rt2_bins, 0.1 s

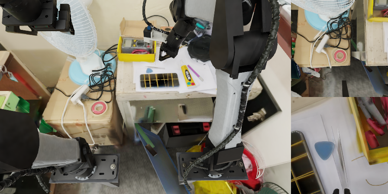R 410 -64 66, 5 38 -92, 95 -30 -7, 7. L 279 241 294, 45 1 -89, 0 -100 -1, 93. Camera -86 8 550, 53 0 -85, -1 -100 -1

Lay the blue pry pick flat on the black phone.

0 126 132 128 121 131 101 138 128 128 128 128 128 128 0
